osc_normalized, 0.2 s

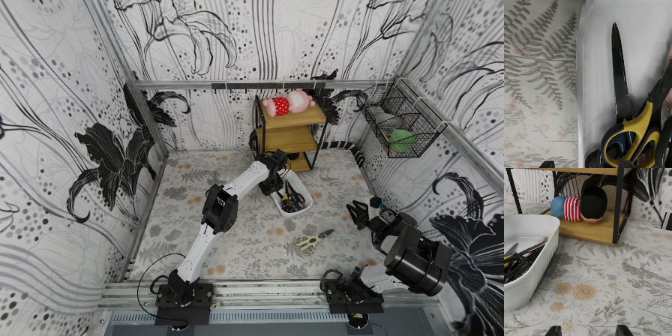R 293 -362 133, 87 47 -16, 48 -88 -2, 36. L 395 -38 92, 12 -19 -97, 35 -91 22, 37. Camera -128 62 893, 64 -1 -77, -1 -100 -1

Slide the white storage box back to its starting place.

[0.000, 0.000, 0.000, 0.000, 0.000, 0.000, 0.19, 0.003, -0.009, -0.033, 0.000, 0.000, 0.000, 0.20]
